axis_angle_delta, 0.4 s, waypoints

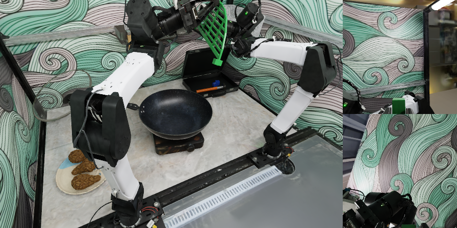R 309 -77 486, 15 96 25, 41 17 -90, 31. L 165 -35 574, -31 -87 38, -94 33 -2, 12. Camera -291 292 665, 70 -32 -64, -42 -91 -1

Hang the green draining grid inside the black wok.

right position: -0.4 -2.4 -0.8; rotation: -0.33 -0.39 -0.86 0.4; gripper: 3.2
left position: -0.3 0.3 0.3; rotation: -0.12 0.17 0.98 0.4; gripper: 0.0
